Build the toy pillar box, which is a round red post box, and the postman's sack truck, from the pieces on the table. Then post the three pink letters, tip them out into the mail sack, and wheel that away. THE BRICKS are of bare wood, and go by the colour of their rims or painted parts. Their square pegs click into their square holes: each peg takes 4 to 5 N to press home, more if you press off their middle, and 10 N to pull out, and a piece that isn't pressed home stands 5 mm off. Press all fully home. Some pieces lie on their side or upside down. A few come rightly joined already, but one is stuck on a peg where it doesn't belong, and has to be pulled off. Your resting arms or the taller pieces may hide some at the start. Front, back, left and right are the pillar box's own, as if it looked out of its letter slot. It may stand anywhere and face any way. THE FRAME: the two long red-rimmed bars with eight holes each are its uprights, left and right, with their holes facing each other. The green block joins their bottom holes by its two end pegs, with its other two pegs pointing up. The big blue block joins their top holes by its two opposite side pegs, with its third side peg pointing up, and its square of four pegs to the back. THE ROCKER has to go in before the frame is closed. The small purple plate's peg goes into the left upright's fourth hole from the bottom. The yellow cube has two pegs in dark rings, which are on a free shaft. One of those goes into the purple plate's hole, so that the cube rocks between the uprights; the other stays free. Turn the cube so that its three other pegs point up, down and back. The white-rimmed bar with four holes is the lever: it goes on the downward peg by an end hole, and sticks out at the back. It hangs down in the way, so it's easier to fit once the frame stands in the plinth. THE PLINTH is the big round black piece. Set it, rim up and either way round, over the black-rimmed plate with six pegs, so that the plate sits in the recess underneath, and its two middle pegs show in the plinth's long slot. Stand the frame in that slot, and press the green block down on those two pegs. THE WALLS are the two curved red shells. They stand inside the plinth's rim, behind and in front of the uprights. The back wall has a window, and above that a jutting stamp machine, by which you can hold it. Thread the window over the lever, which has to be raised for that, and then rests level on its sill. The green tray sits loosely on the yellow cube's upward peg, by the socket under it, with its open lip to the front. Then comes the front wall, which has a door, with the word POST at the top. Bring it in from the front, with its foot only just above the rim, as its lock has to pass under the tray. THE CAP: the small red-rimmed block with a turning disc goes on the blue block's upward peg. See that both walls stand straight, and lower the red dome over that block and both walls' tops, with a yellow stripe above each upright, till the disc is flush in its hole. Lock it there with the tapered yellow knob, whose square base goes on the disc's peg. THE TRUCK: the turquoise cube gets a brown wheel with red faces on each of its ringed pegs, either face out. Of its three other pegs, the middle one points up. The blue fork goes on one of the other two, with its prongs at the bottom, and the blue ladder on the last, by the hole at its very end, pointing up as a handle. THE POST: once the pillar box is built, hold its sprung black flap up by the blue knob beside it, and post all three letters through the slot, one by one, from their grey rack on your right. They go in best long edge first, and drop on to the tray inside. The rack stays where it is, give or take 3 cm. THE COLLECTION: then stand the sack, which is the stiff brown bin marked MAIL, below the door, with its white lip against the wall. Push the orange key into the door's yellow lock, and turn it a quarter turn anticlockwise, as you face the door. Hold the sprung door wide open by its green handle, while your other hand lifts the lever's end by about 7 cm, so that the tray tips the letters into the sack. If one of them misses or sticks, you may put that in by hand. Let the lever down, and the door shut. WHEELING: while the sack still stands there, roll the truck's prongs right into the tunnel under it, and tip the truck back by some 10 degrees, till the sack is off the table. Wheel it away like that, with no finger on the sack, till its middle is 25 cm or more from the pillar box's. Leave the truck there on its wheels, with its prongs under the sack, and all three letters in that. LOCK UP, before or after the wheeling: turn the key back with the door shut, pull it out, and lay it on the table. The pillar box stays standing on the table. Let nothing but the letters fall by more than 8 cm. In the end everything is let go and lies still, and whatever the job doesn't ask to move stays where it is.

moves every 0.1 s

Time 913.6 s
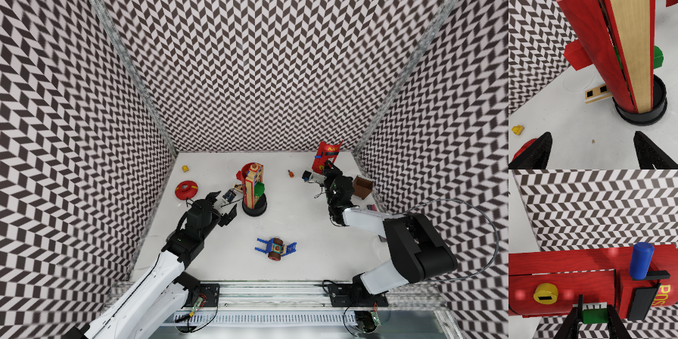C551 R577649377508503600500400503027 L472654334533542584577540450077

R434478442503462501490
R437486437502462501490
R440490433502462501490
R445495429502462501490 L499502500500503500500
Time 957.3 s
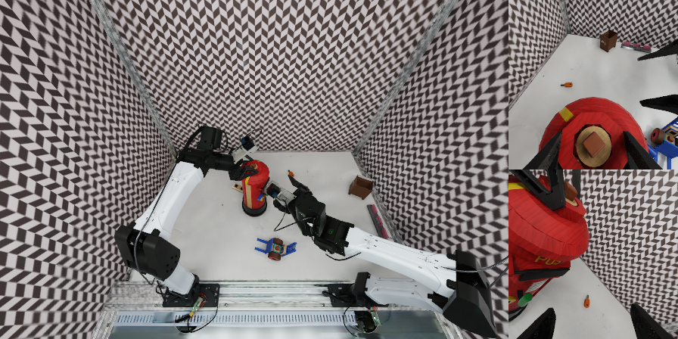C551 R524634341472522594562430535071 L499626352583551524529499404055

L501501498
L501501498
L501501498
L501501498
L500501498
hold
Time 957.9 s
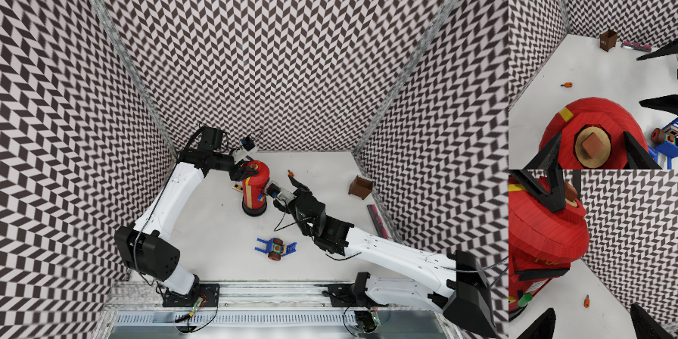C551 R524634341472522594562430535071 L499627351582551524529499404055

hold
hold
hold
L499501499499499500537
L499501500499499500537
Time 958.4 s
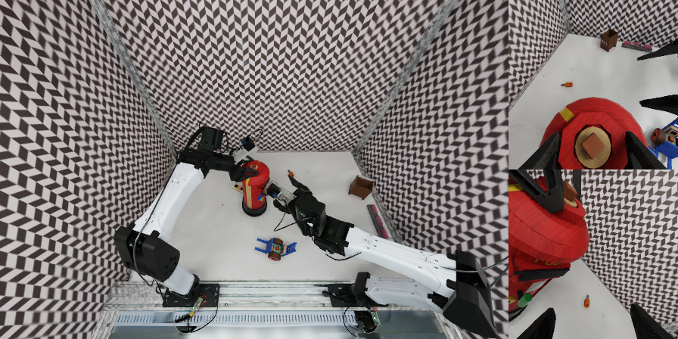C551 R524634341472522594562430535071 L499627351582551525529499404075

L499500500499500500530
hold
hold
hold
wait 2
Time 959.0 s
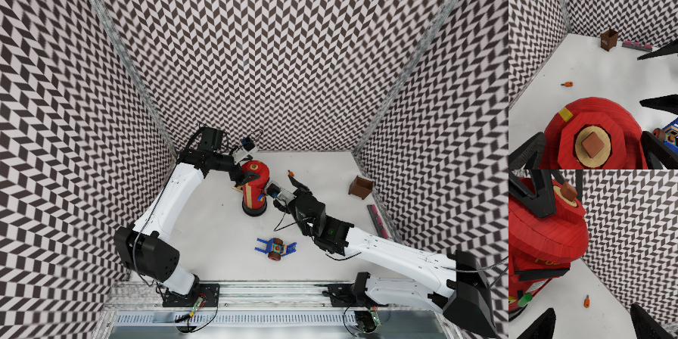C551 R524634341472522594562430535071 L499627351582552525530499404090

hold
hold
hold
hold
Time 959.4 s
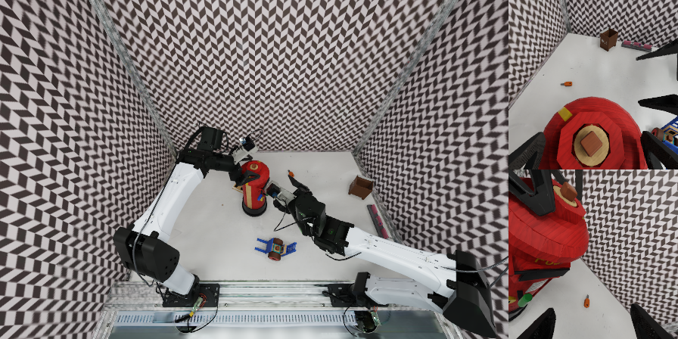C551 R524634341472522594562430535071 L499626351582552525530499404090

hold
hold
L501502500
hold
L501502500
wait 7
L496498500
L492496500
L489494498
